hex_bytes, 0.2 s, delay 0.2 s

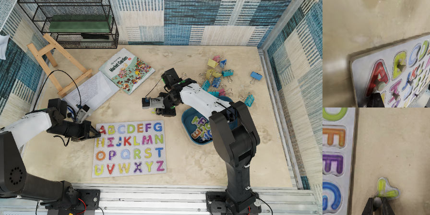R -22 773 313, -51 86 -5, -11 -1 99, 10. L -281 773 207, 64 77 2, 77 -64 5, 0. Camera 791, -1 92 40, 100 1 0

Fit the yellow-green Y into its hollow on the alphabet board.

80F7FF7CD80D803807FE28007FC7FD7FE8167FDFFF
